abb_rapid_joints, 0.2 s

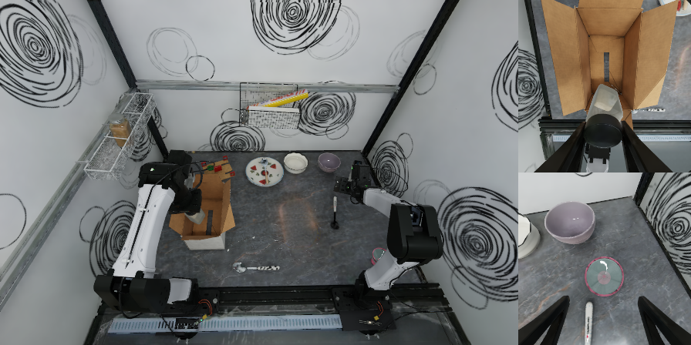R joints -4 97 56 -5 8 9, 440 -353 100, 68 -19 -71, -26 -96 1, 90. L joints -5 76 89 -91 -2 -7, 231 289 253, 21 0 -98, 3 -100 1, 46. Camera -138 82 884, 64 -3 -77, -2 -100 2
T_ROB_R: MoveAbsJ [-4.2,96.8,56.1,-5.3,8.1,9.0], vmax, fine, tool0;
T_ROB_R: g_MoveTo 90.1;
T_ROB_L: MoveAbsJ [-4.8,76.1,89.1,-91.0,-2.0,-6.6], vmax, fine, tool0;
T_ROB_L: g_MoveTo 46.0;

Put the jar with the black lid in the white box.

T_ROB_R: g_MoveTo 91.2;
T_ROB_L: MoveAbsJ [-3.3,81.3,86.0,-90.4,-1.6,-6.2], vmax, fine, tool0;
T_ROB_L: g_MoveTo 40.6;
